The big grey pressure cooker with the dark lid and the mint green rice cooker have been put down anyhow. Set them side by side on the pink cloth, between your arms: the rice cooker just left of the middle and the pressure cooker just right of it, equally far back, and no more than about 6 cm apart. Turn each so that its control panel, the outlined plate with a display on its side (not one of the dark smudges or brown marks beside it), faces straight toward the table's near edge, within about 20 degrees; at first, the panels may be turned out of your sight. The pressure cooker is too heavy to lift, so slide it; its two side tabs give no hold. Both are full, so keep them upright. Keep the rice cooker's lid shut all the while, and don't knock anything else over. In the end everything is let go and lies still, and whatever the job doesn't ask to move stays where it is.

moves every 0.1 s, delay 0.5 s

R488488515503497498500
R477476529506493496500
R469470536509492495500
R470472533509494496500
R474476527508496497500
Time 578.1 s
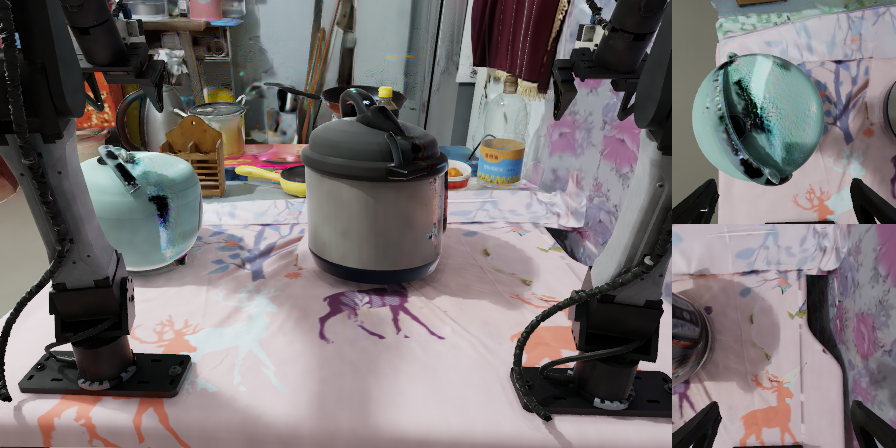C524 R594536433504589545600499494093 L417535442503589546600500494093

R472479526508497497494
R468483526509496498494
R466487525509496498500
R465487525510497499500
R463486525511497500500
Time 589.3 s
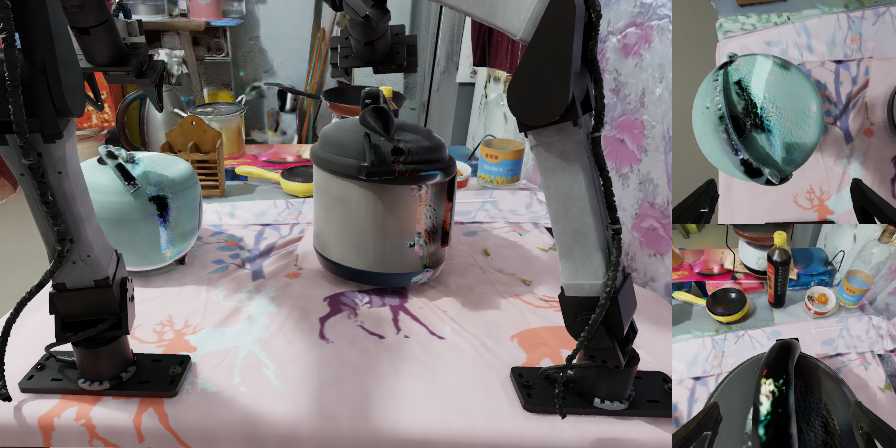C524 R515524461517558580598492485093 L417535442503589545600500494093

R538481506496500501500 L520482533504501505500
R531481504497500503500 L513485525504499504500
R530476498498498505500 L513486523504496504500
R531474495497497505500 L516485525505496504500
R536473495496496505500 L523481532507497505500
R529478496497497505500 L516487523505497503500
R529481493497496504500 L516490521506496503494
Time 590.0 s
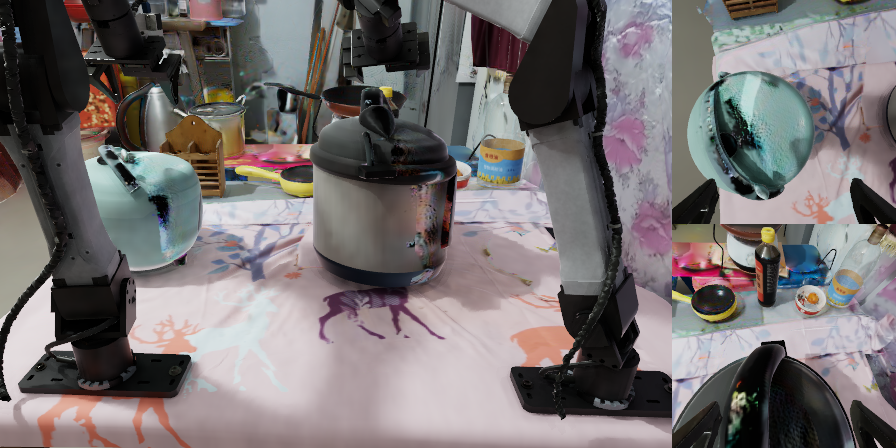C524 R525523464522560577597487482093 L423532449502588547599503489093

R529482490497495504500 L520489522507496503494
R534480489496495504500 L528486528509497503500
R527483491497497504500 L522488525508497502500
R527486488497496504500 L521490523508496501500
R529490486496495504500 L525489522509496501500
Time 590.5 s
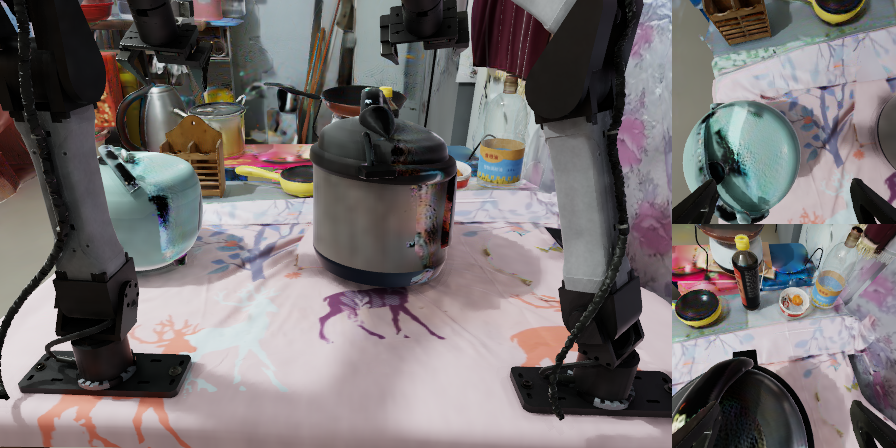C524 R537517464522562575598489481093 L431528457499586550599508489092

R535491483495495504500 L533486525511496501500
R527491487497496504500 L526489521509497500500
R523493484497495504500 L524490520509496499500
R523497482495493504500 L527489518510495499500
R529498479494493504500 L536486520512496499500
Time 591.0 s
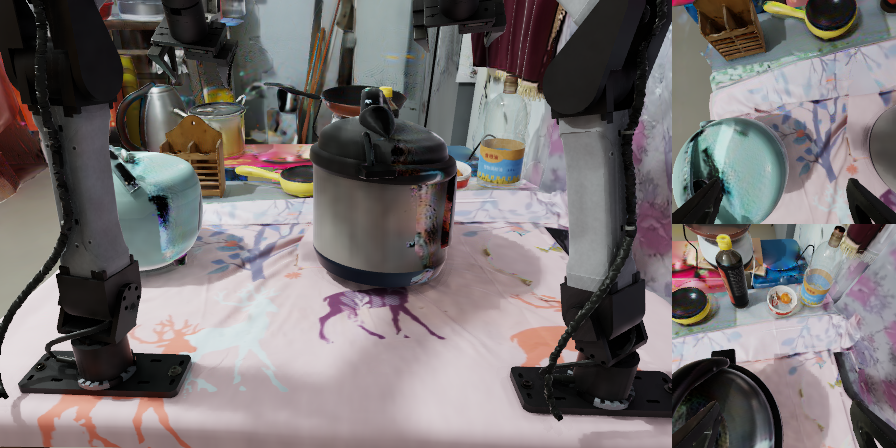C524 R550512461520566572598489483093 L442526464495583555599512490088

R523496484496495505500 L529489516510497499500
R518495479498494505500 L527490515510496498494
R518497476497493505500 L528489514510496498494
R524497472497492505500 L538486514512496497500
R517494479499494505500 L531489512510497497500
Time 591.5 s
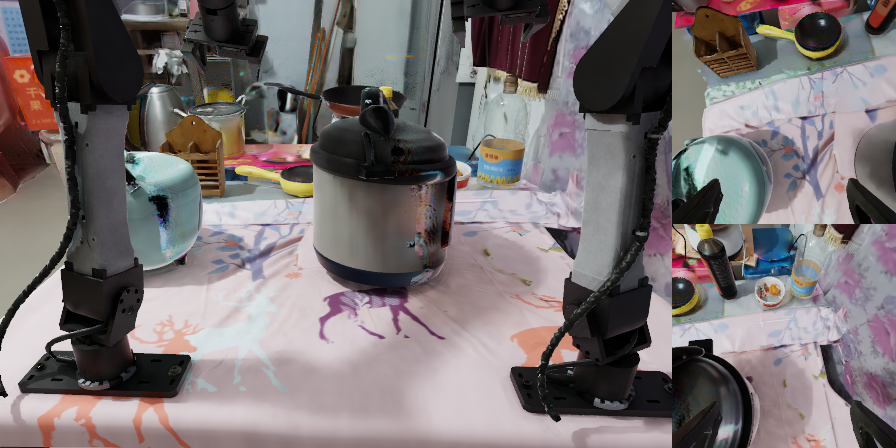C524 R566510456520570569598489483093 L456524468496578562599513489088

R512495475500492505500 L530491510509497497500
R510498473499491505500 L531490509510496497500
R517500468498492506500 L539489509511496496500
R510496476500493505500 L531491507509497496500
R504501473500492505500 L530494505509497496500
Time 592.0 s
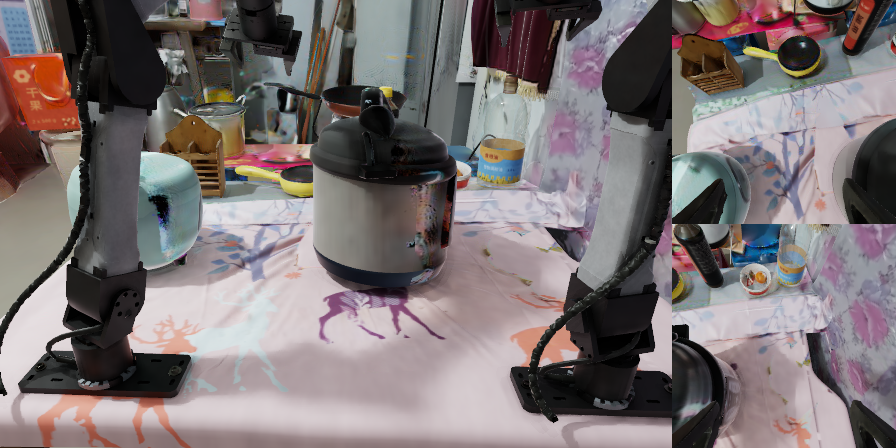C524 R579508447519573566598491483093 L471522470498573568599513489083

R501508471500490506500 L531494503510496495500
R507513465499491506500 L539494503511496494500
R505513463502492506500 L547499499511498494500
R497514464503490506500 L546501499510497494500
R493517467503489507500 L543499498511497493500
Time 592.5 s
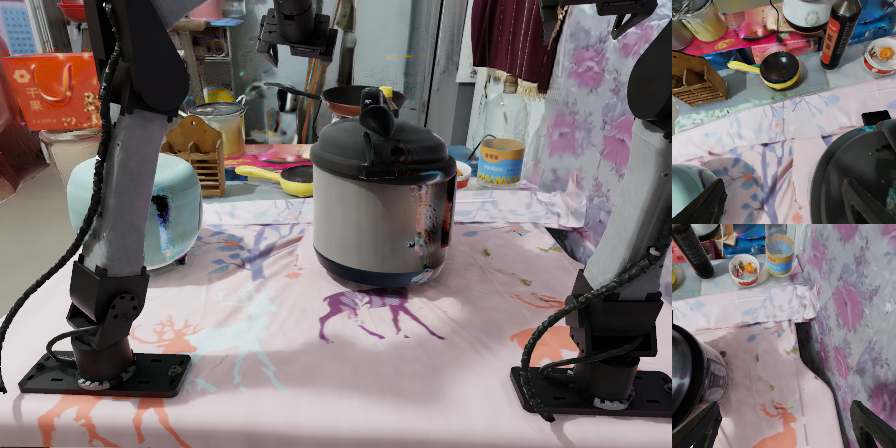C524 R586507436515574565599492486093 L484522470501569573599511489083

R491508483505490506500 L528498501509496494500
R489501497505490505500 L528500499508496493500
R486495505505490504500 L532503497508496493500
R489496508504493504500 L537506494508497493500
R491496508504494504500 L531507496507497495500
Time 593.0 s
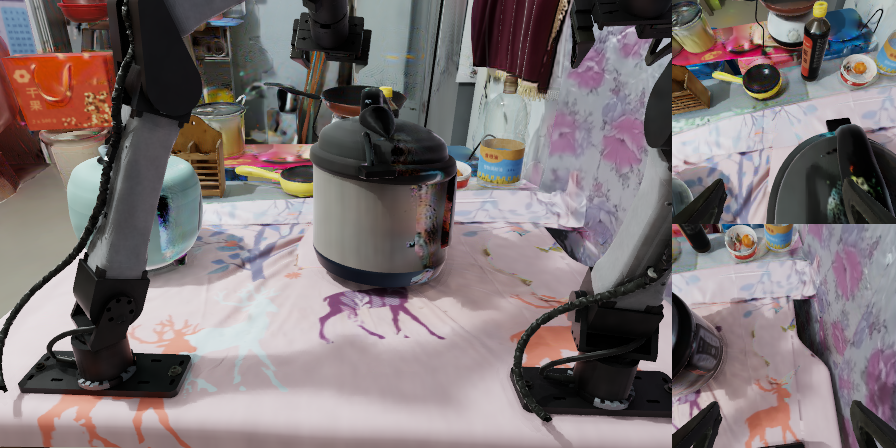C524 R592515420512578561599495487093 L498522467505562578599507488083

R492496507504495503500 L520514500505497496500
R493496506504496503500 L510517504505496497500
R496497505503498502500 L505518505504496497500
R497498503 L504506502505497495500
R499498501 L501488502507497492500
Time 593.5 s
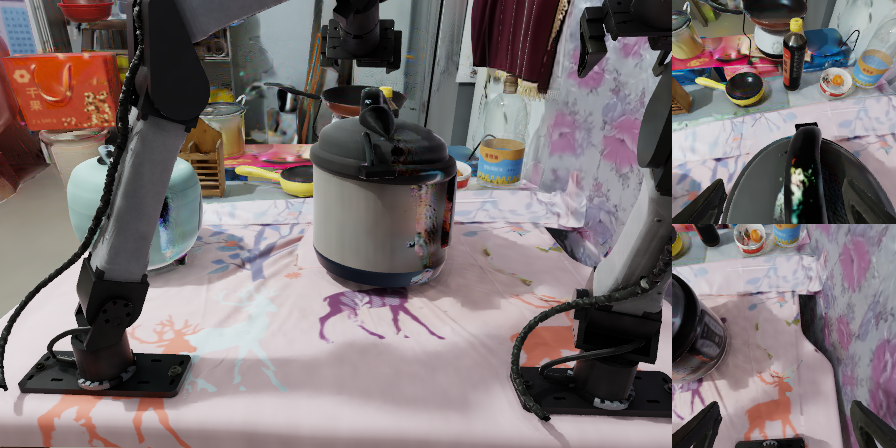C524 R591517415507577564600498492093 L513523461511555583599500487083

L499484501507497492500
L498485500507497493500
L497490499506498495500
L497492499505498495500
L497495499504498496500
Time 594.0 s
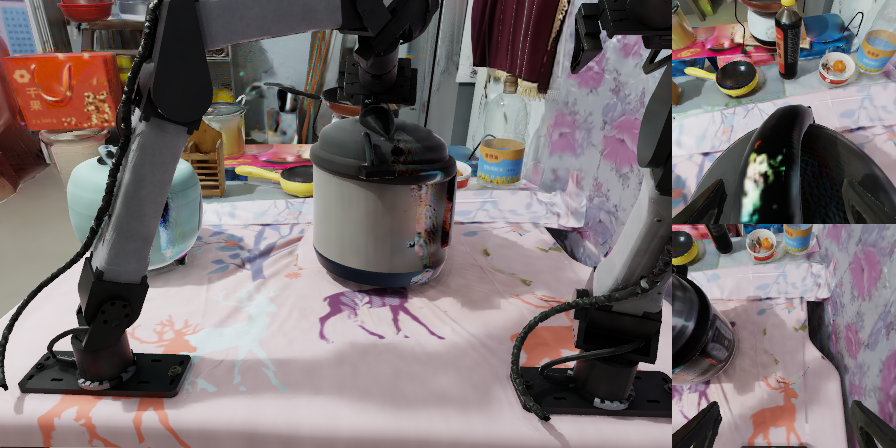C524 R589516417503575566600500496093 L516536462507557582599503489083

L497499499503498497500
L497500499503498498500
L497500499
L497501499
L497501499
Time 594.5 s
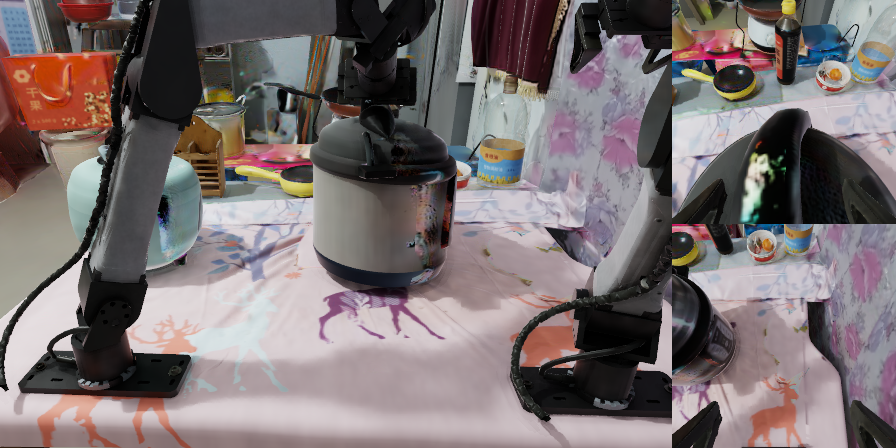C524 R589516417503575566600500496093 L516535462509553584599499490083

L497501499
L498501499
L498501499
L498502499
L498502499
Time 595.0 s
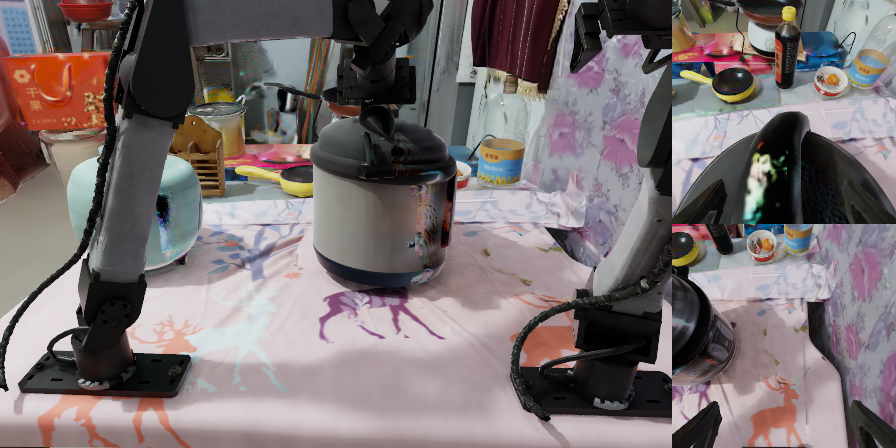C524 R589516417503575566600500496093 L516535462510551585599497490083

L499502499
L499502499
L499502499
L499502499
L499502499
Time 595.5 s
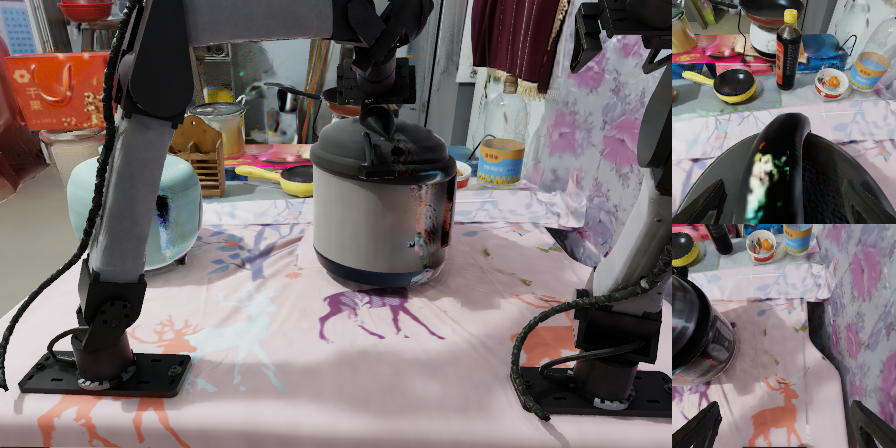C524 R589516417503575566600500495093 L516534462510550586600496491083

L499502499499501502460
L499502499499501501460
L499502500499500501460
L503502500499502500460
L505502500499502500460
L504501500499502500460
L504501500499502500460
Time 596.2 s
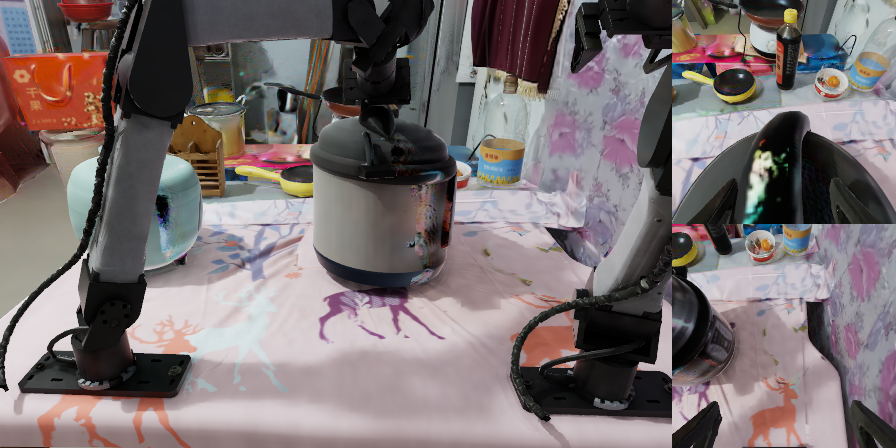C524 R589516417503575566600500495093 L515534462508550586600497492044

L509498493499508501490
L514496486500514503490
L518495481500521504490
L522494476501527506490
L526494470500532509490
L531494465500537512490
L534494462501540515490
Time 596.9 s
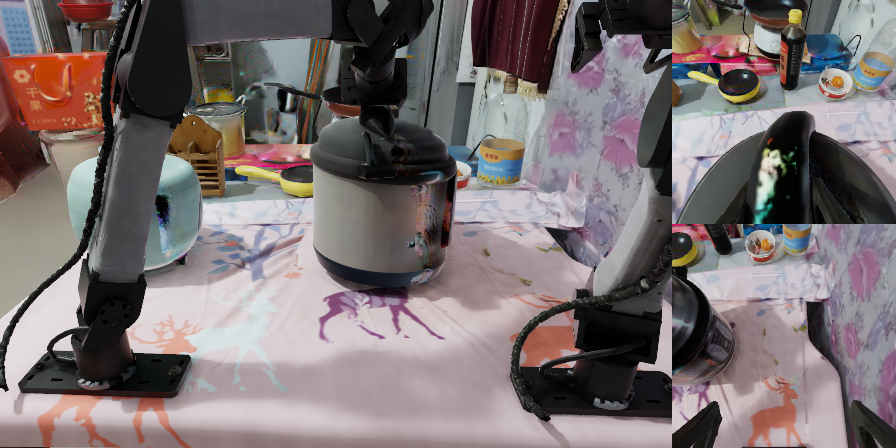C524 R589516417503575566600500495093 L514534462508550586600497493041

L537495458502544518490
L539495457503546520490
L536495455505545522490
L529497455506543523490
L522498456508540524490
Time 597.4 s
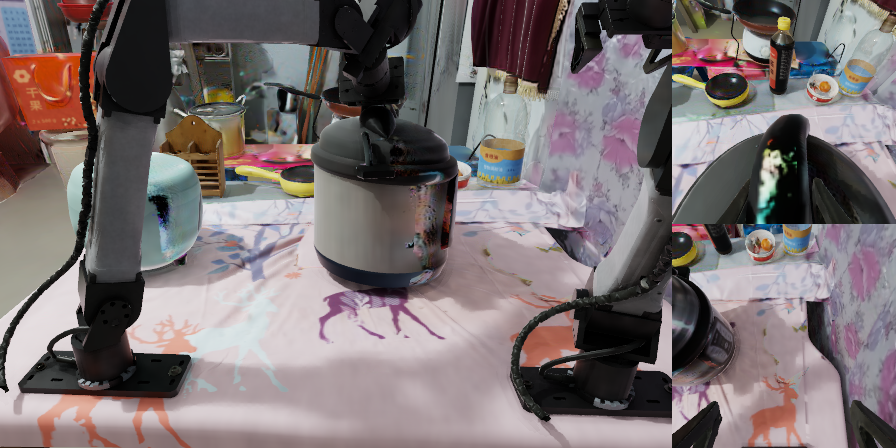C524 R589516417503575566600500495093 L516534461519546587598490484040

L515500458510537524490
L510501460511535525490
L505502462513534526490
L501504464514533526490
L497504466516533526490
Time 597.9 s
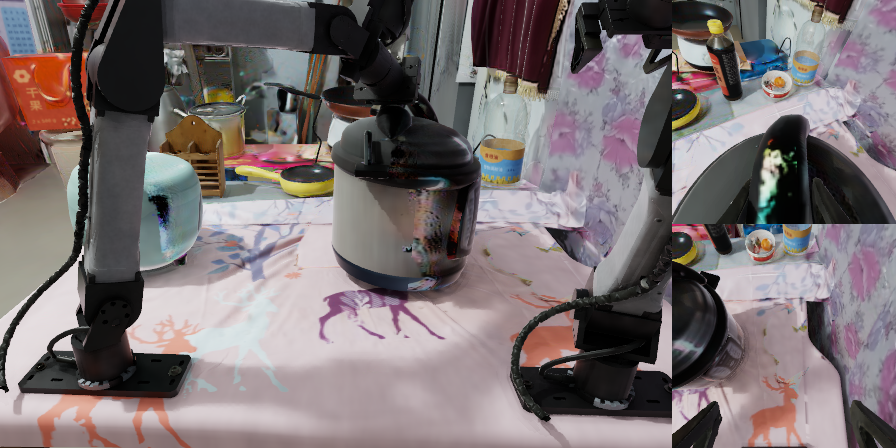C524 R589516417503575566600500495093 L530532457548544576586491450040

L493505469517532526490
L490506473518531525490
L487507475519529524490
L485508477519528523490
L482509481519526522490
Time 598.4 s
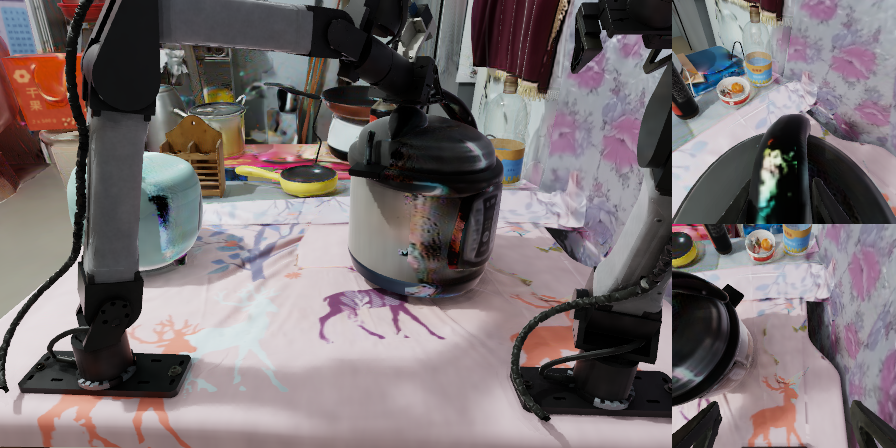C524 R589516417503575566600500495093 L538531450569541560568493427040

L480510483519524521490
L478511485519523519490
L476511485518521518490
L476512486518520517490
L475513489517519516490
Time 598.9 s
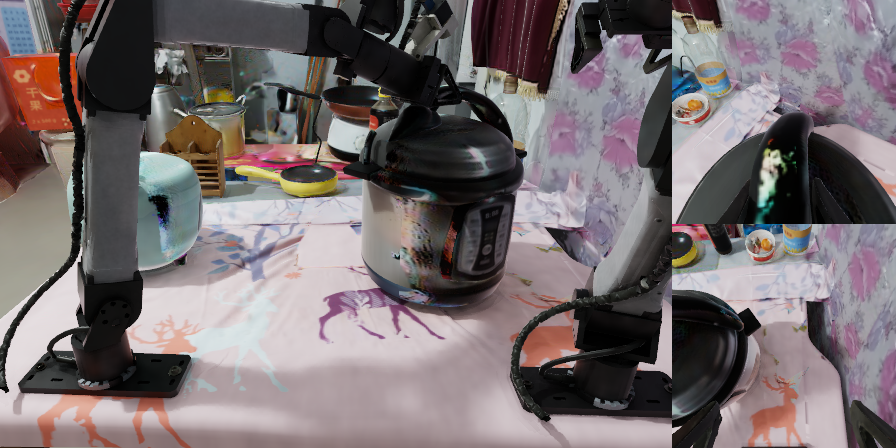C524 R589516417503575566600500495093 L544530440583540539543498410040

L476514489517520516490
L478514492516520515490
L480515495516521515490
L485516501515522513490
L491516507514521512490
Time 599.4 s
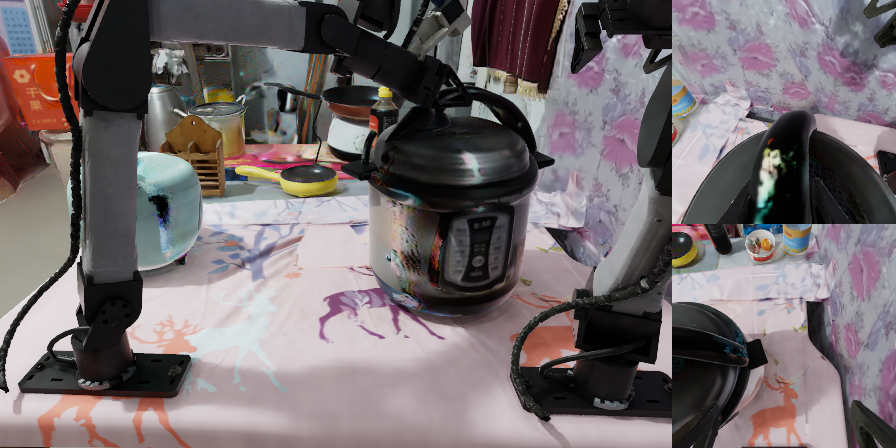C524 R589516417503575566600500495093 L546528431590539520520503402040

L497516515513519510490
L500517523512517509490
L503516533512514507490
L505514541513512506490
L488512549510504505490
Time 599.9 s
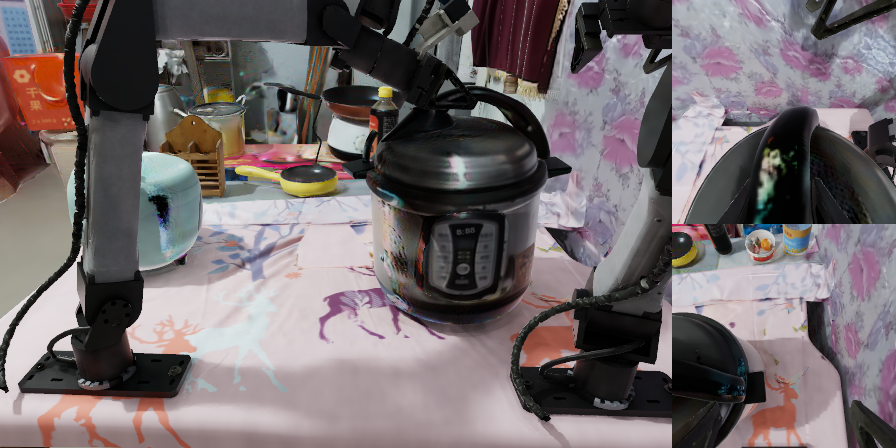C524 R589516417503575566600500495093 L547529424591542498495505400040

L471509558507495505490
L466506563509489503540
L469504571509484502540
L473504576509480503540
L474504566505480504516
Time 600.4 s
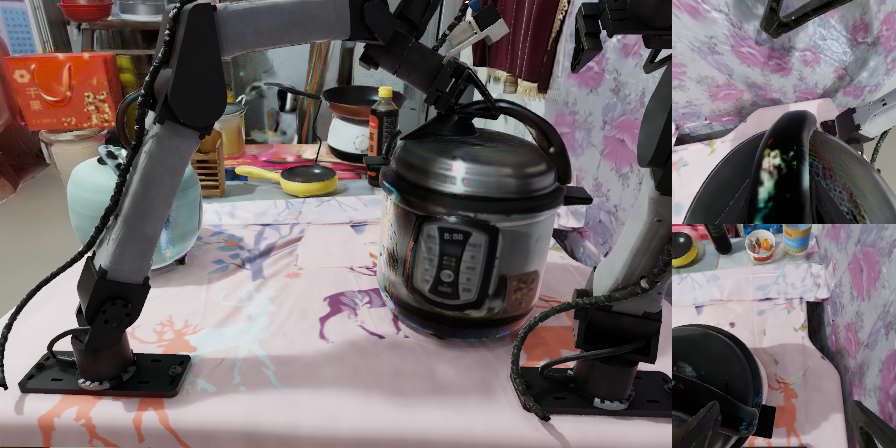C524 R589516417503575566600500495093 L556532418583547470468496405040

L471506570501476506511
L473495566502475504505
L478483561506474502500
L483471560511472499500
L487462555514472497500
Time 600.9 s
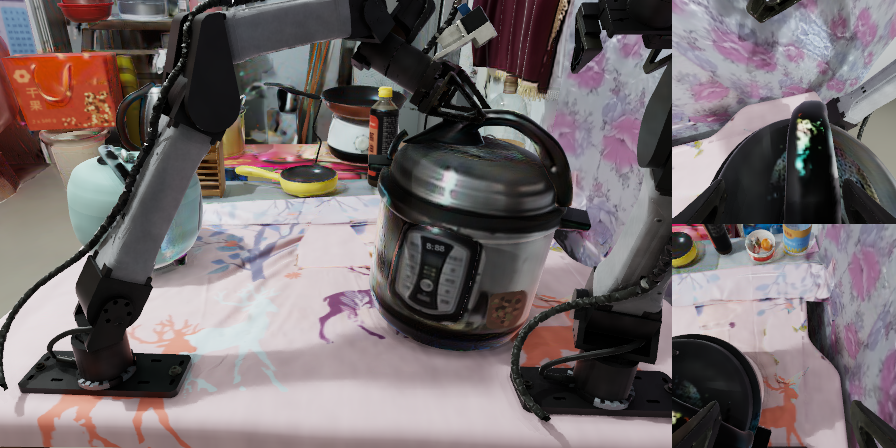C524 R589516417503575566600500495093 L550532422582546465464494407089

L491465543512478496500
L496465521509487494500
L498465510508492493500
L499468506507494493500
L499468504507495493500
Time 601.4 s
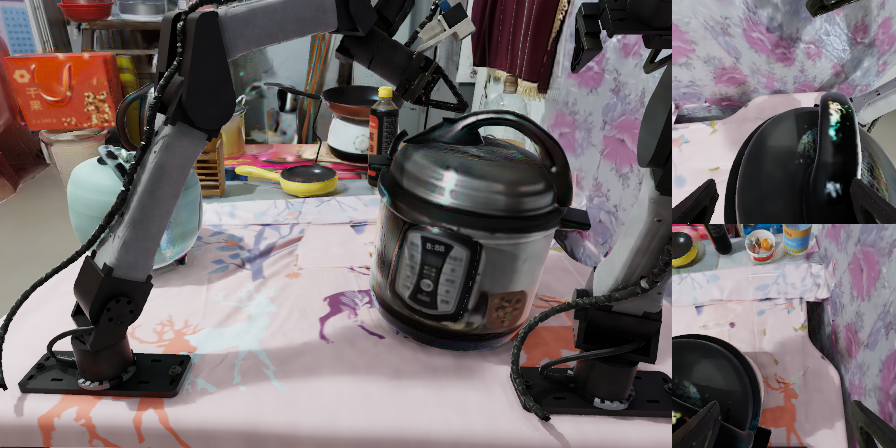C524 R589516417503575566600500495093 L544532435584550480483490402094

L499470504507496494500
L499474503506497494500
L500482502504498496500
L501490502502499498500
L501498501
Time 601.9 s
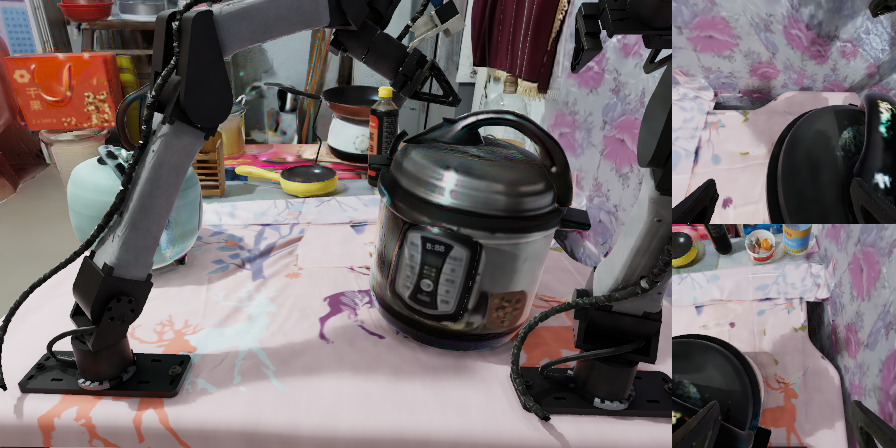C524 R589516417503575566600500495093 L544529440586551490492493401094

L501502501
L501507501
L501508501
L501508501
L501508501
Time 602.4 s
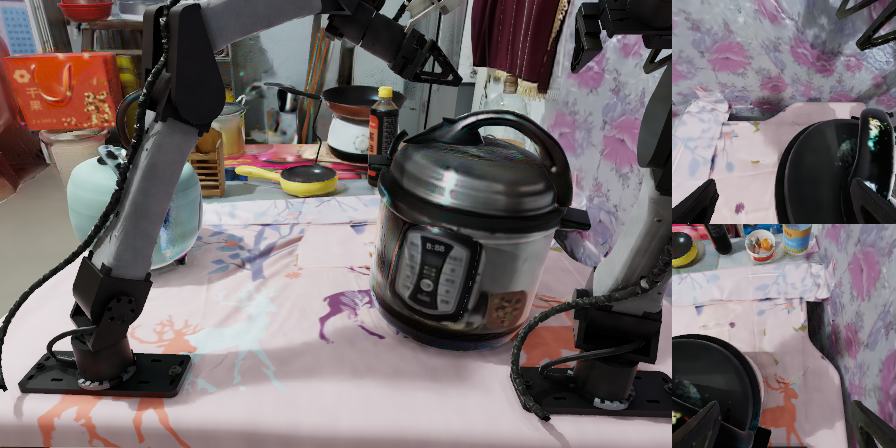C524 R589516417503575566600500495093 L543522441589546495495499400094

L501508500
L501507501
L502507501
L502506501
L501504500
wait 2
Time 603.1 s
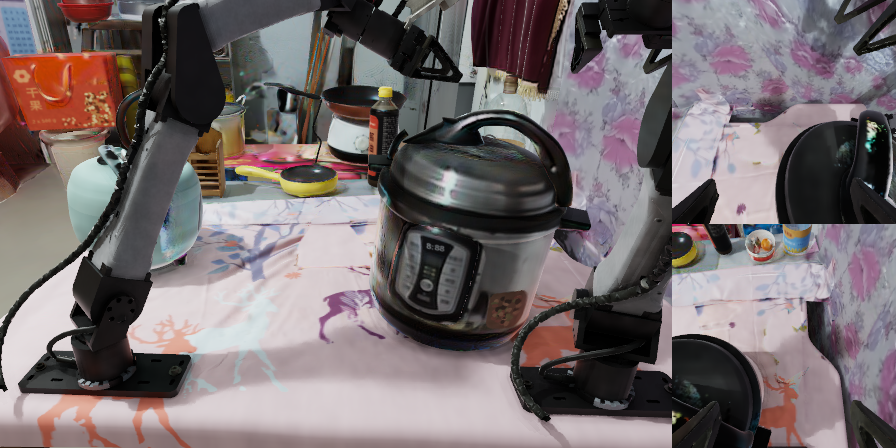C524 R589516417503575566600500495093 L543521441589546495495499400094

hold
L508499487501505498500
L516499474502510497500
L521499466502513497500
L524498459502517496494
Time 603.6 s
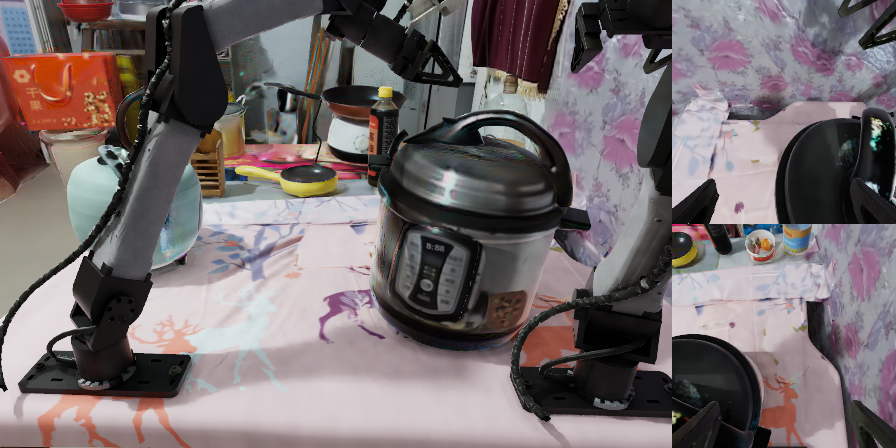C524 R589516417503575566600500495093 L544523441588547495495498400094

L523498458502518496494
L520498463502516496500
L518502460501516497500
L516505459500516498500
L514507463500515498500
L510516474499511501494
L505520485498508503494
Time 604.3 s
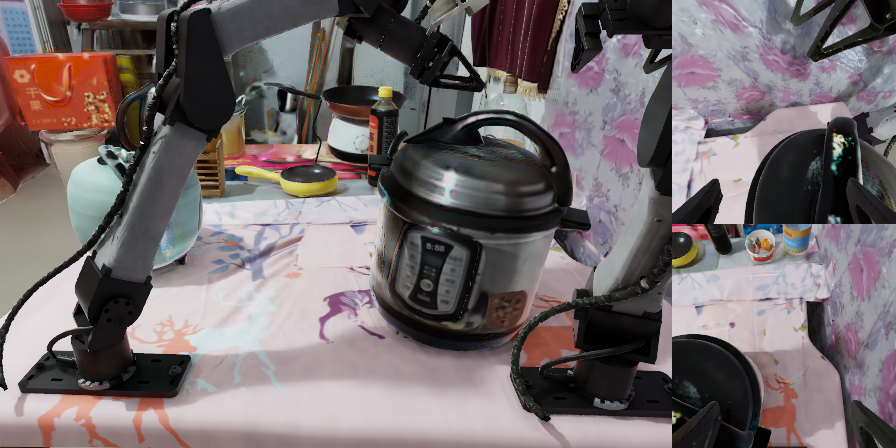C524 R589516417503575566600500495093 L552523427587545480477501403088

L502524492497505505500
L501526494496504506500
L500525495496503506500
L500521496496502505500
L499519496497502505500
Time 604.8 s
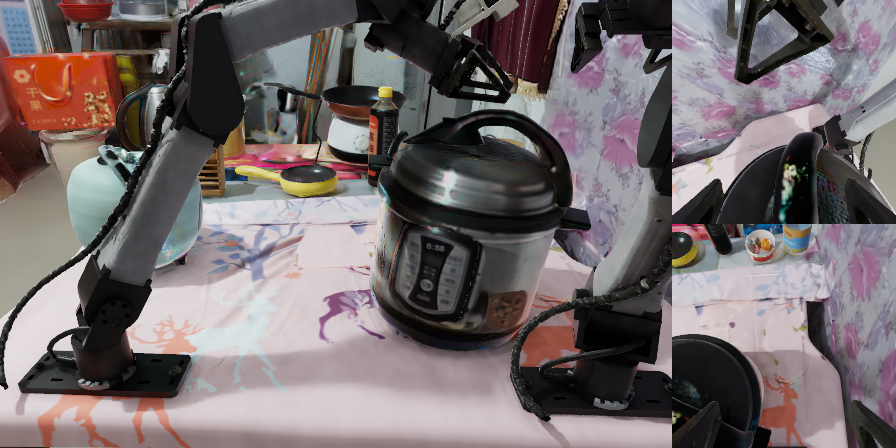C524 R589516417503575566600500495093 L556524414584543468463502407083

L500518496497502505500
L500519496497502505500
L500518496497502505500
L500513496498502503500
L499510496498501503500
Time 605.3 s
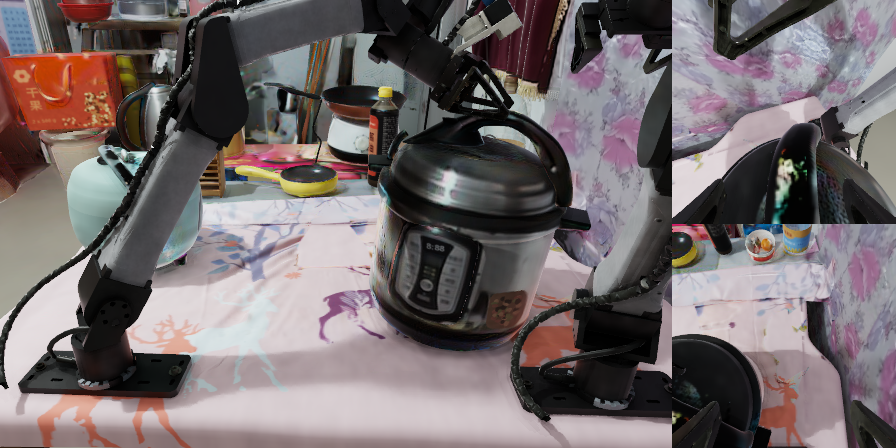C524 R589516417503575566600500495093 L557530414581547466462499408083

L499508496
L500508496
L500508496
L500506497
L499505498
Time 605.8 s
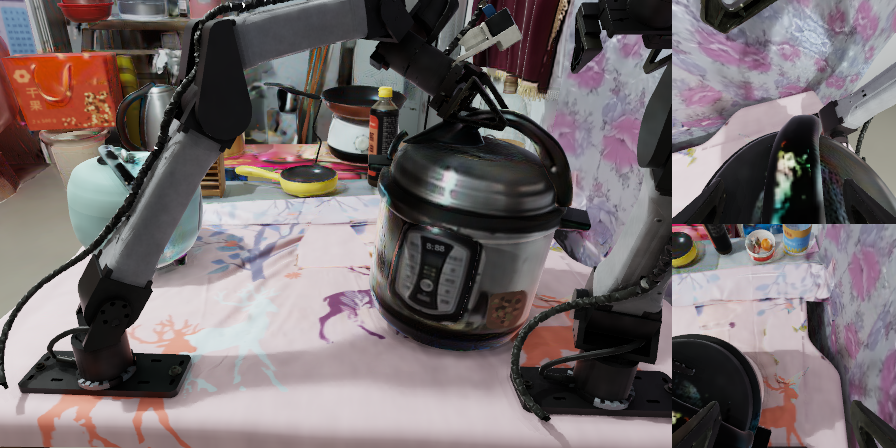C524 R589516417503575566600500495093 L557533414580549464461496408083

L499503499
L499502499
L499503499
L499503499
L499503500
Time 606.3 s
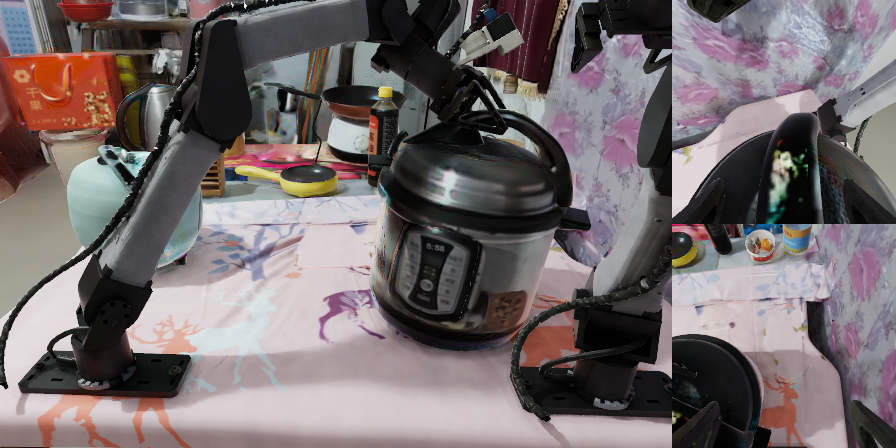C524 R589516417503575566600500495093 L557535413579550464461495408083

L499503500
L499503499
L499503499
L499503500
L500503500
L498503498499501501478
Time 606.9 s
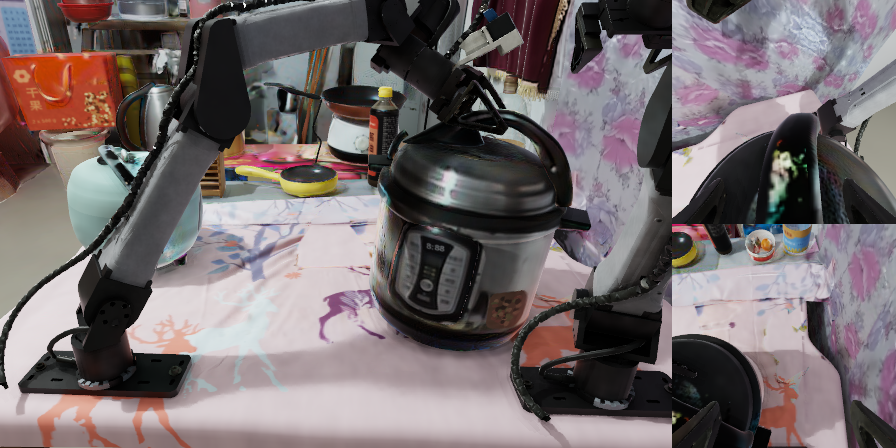C524 R589516417503575566600500495093 L557534413579549464461495408083

L496503497499502501478
L497504499501501501460
L499504502502499501460
L500504504502498501460
L499505502501499501460
L499505502501499501460
L499505502501499502460
L498501506501497503490
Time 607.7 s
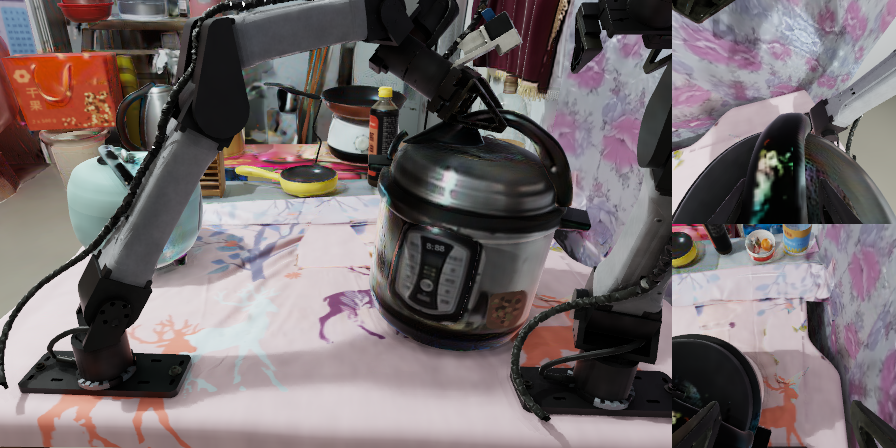C524 R589516417503575566600500495093 L556534412578549461458494409045

L497497511501494505490
L496492516500491505490
L495487520500488505490
L494486522500483504490
L493486525500477504490
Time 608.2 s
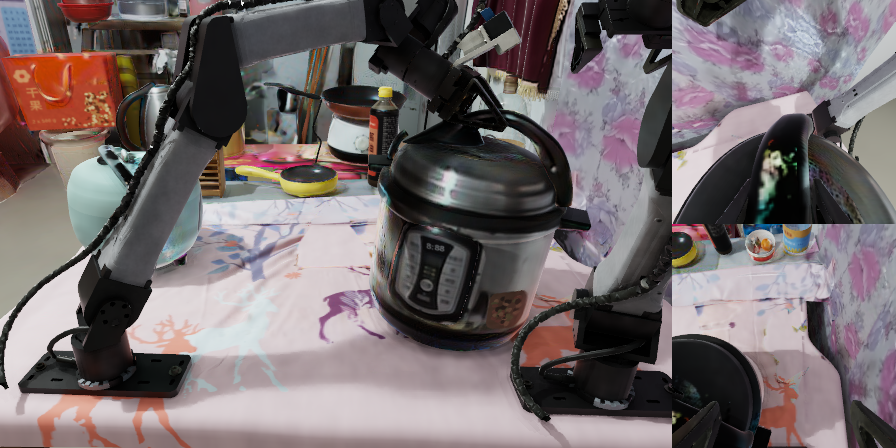C524 R589516417503575566600500495093 L556534412579548461459494409041

L491485528500472502490
L489485531501468502490
L487484534503465503490
L485484537501461504490
L484484539500458505490
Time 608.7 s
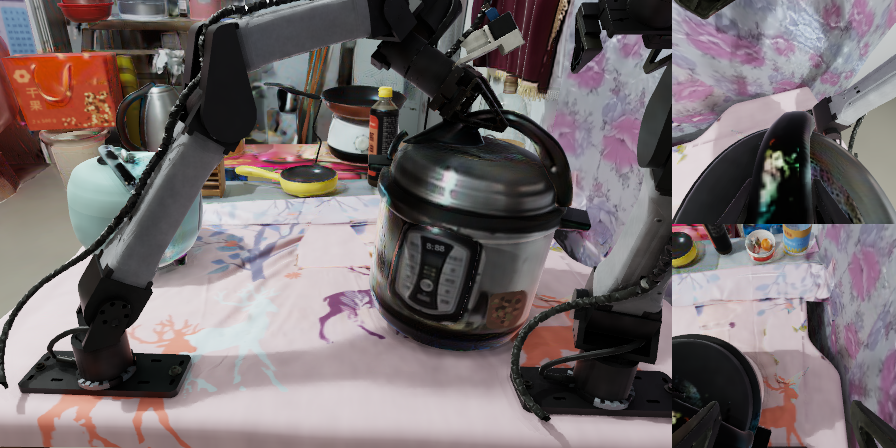C524 R589516417503575566600500495093 L556534412578551463461492408040

L482485541500456504490
L482484543500455504490
L481483545501454503490
L480483548500452503490
L479482550502451502490
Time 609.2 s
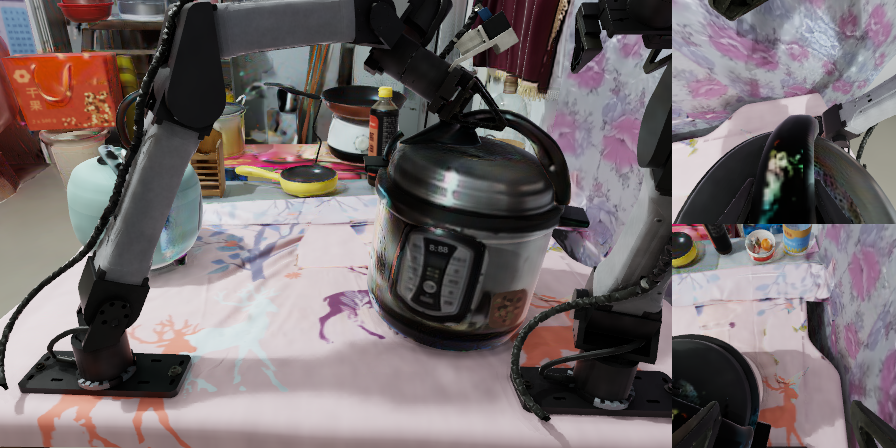C524 R589516417503575566600500495093 L555534414583549474474494404040

L478481551503450501490
L476481554504449500490
L475480557505449499540
L473479560507449498540
L480479549507461497540
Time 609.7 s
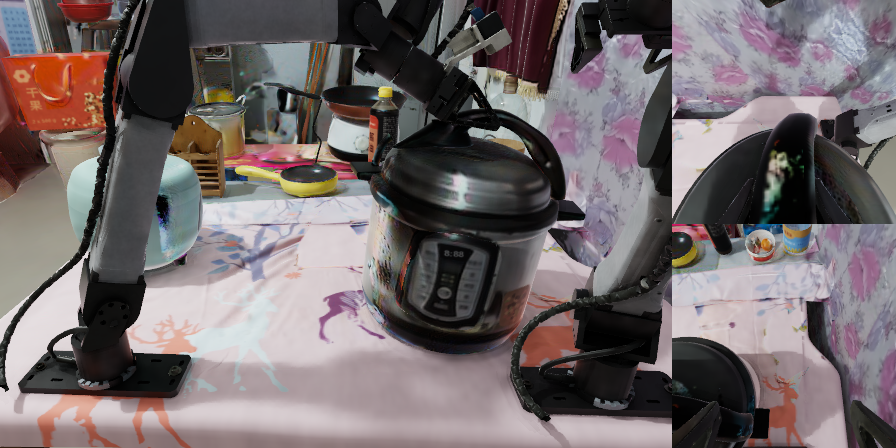C524 R589516417503575566600500495093 L552534414585551488491491401040

L491476526508481495517
L496475520508490494512
L499468515507498493505
L502462511506505493500
L504455508506510493500
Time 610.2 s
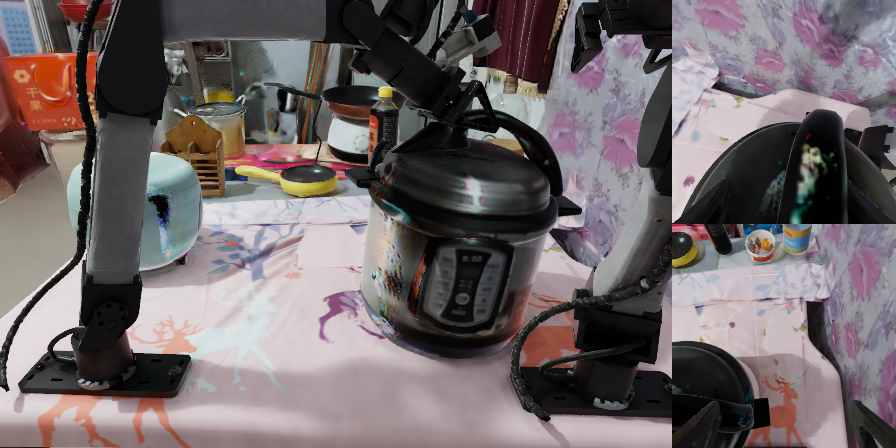C524 R589516417503575566600500495093 L549536419581556516526490404081

L506450507506514492500
L504457506506510491500
L502467503505506492500
L501477502504503494500
L501477504504501494500
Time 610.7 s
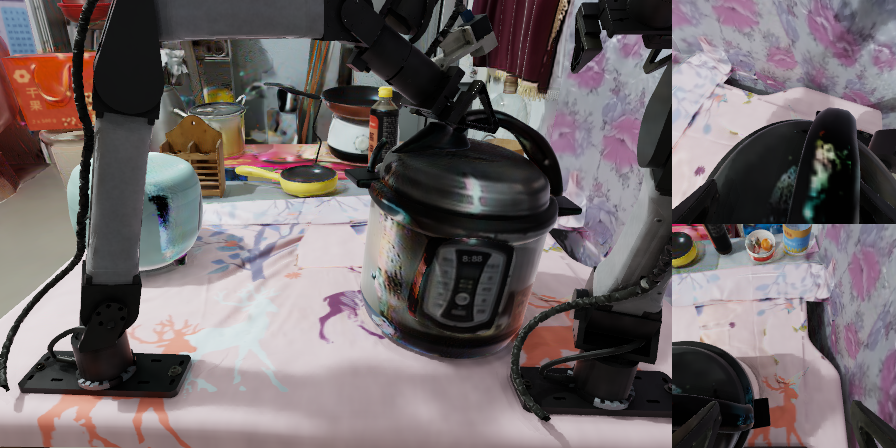C524 R589516417503575566600500495093 L548534420580557516525493403093

L502475506504500493500
L503474507504499492500
L502475507504499493500
L502481507503499494500
L502487505503499496500
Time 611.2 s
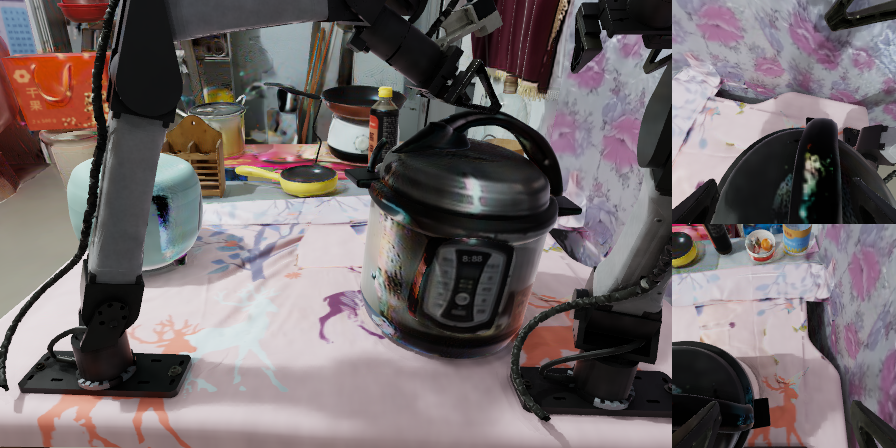C524 R589516417503575566600500495093 L549529420582556509515493401093

L502493502502499497500
L501497500
hold
hold
L499502499
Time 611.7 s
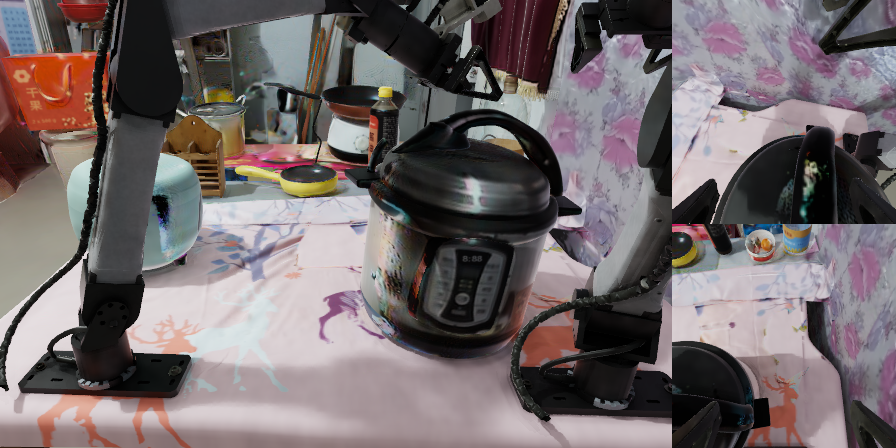C524 R589516417503575566600500495093 L549524422585551511516495401093

L499503499
L498503499
L498502499
L498500499
L499497499
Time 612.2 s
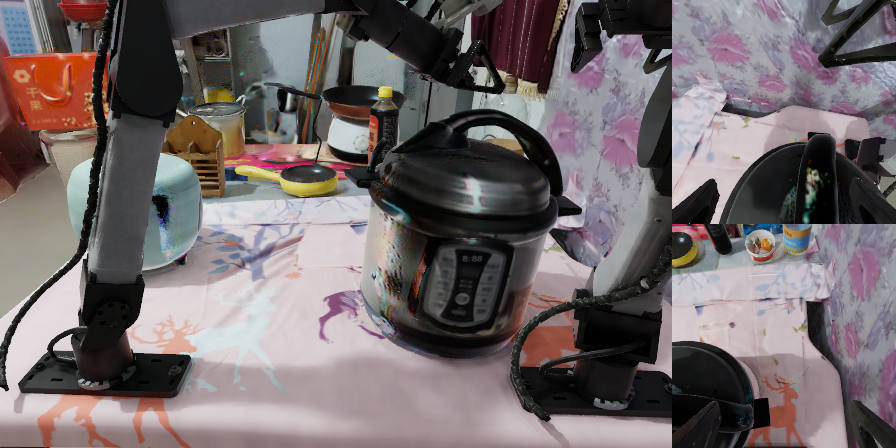C524 R589516417503575566600500495093 L550523422586549511516496401093

L499497498
L490497511499496502494
L481496524498491504494
L473495534496488505500
L467494541496485505494
L466500540495484507494
L467507537493484509500
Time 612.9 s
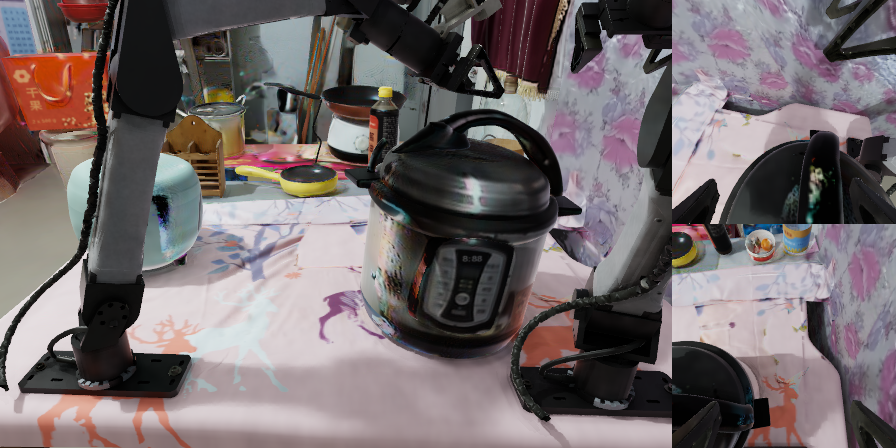C524 R589516417503575566600500495093 L550524423585551512517496401091

L477508524494489507500
L476512525494489507493
L473517527493488509493
L467515532492486509500
L475511525494489507500
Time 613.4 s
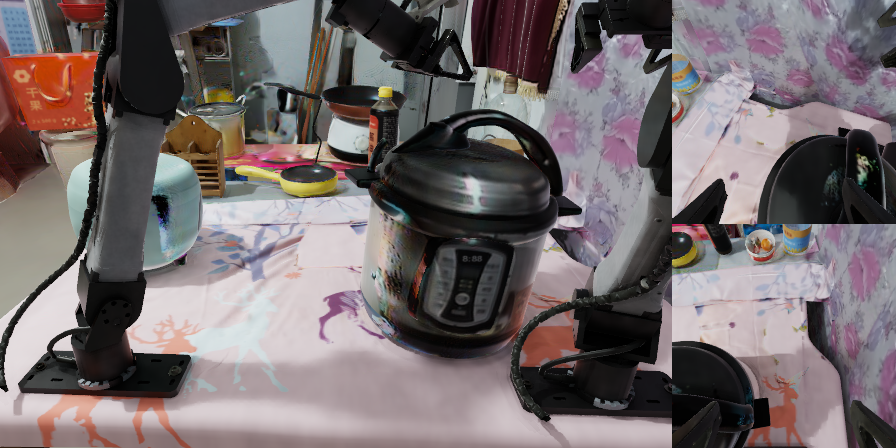C524 R589516417503575566600500495093 L539519436580554526533495406082

L473513523493488507493
L470516523492487508493
L464515527492485509500
L458516530492484509493
L457519528492484509493
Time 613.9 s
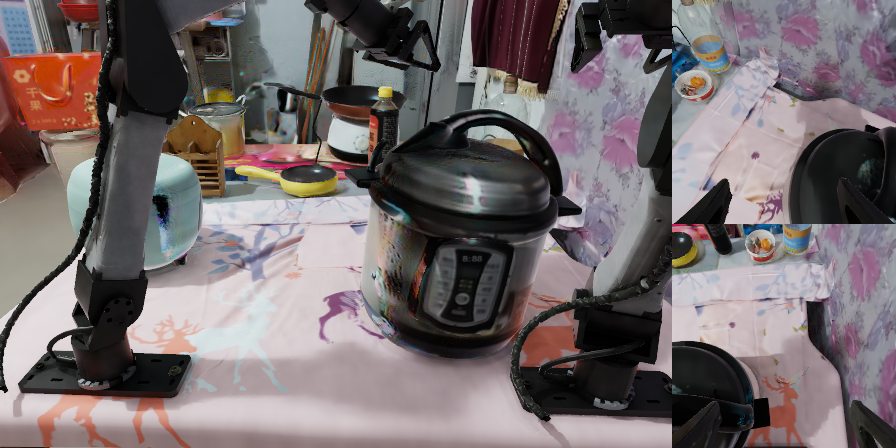C524 R589516417503575566600500495093 L529518447573559535547494412076

L457523525491484509500
L470519517492488507500
L469517516493488507494
L466516516493488506494
L458517520493485507500
